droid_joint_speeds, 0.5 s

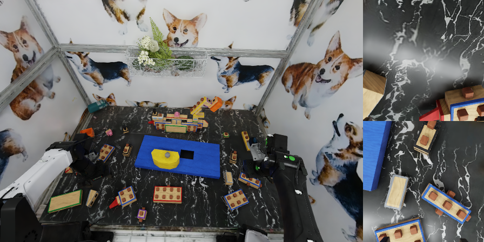R joints -16 66 60 -63 -9 -20, 249 -348 167, 37 4 -93, 13 -99 1, 56. L joints 5 80 55 -67 10 -18, 213 293 91, -1 -17 -98, 40 -90 15, 85. Camera -49 -51 803, 65 0 -76, 2 -100 2

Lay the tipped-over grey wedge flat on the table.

[0.00, 0.00, 0.00, 0.00, 0.00, 0.00, 0.39, 0.61, -0.04, -0.20, -0.05, 0.01, -0.68, 0.08]
